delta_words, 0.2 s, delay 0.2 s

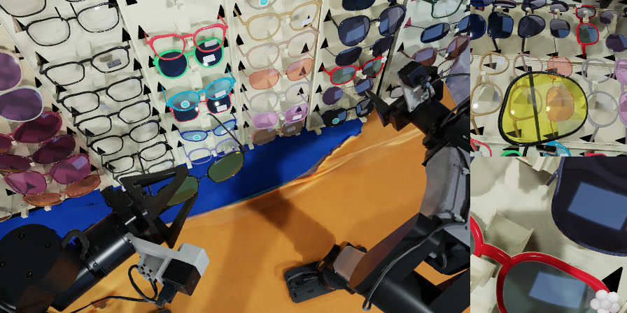R 306 575 378, -43 29 85, 77 -38 52, 77. L -68 428 117, 73 16 66, 13 92 -37, 45. Camera 801, 0 94 35, 100 0 0

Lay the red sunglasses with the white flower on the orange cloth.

R left 2 up 1 away 11 tipaway 0 open 1 L tipaway 0 close 7
